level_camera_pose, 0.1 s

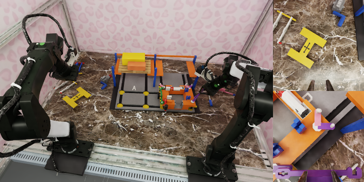R 352 646 597, -32 87 36, 72 -2 70, 31. L -293 538 567, 7 91 42, 99 0 -16, 16. Camera 746, 0 74 67, 100 0 0
R588662399468587536572498570031 L427635392507591542599500484016

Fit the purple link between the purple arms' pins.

R588662399468588537572497569000 L427634392507591542599500484016
